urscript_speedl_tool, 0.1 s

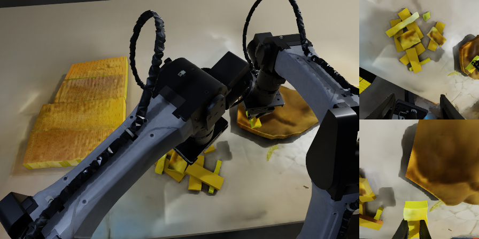R 210 601 395, -1 100 -1, 99 1 14, 16. L 38 482 247, 7 97 23, 69 -21 69, 61. Camera 707, 0 84 54, 100 0 0

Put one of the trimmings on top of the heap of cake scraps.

speedl(in_tool([0.069, 0.123, 0.005, 0.01, 0.01, -0.23]), a=5) # right
rq_move(215) # right
speedl(in_tool([-0.034, 0.010, 0.139, 0.35, -0.09, -0.27]), a=5) # left
rq_move(91) # left
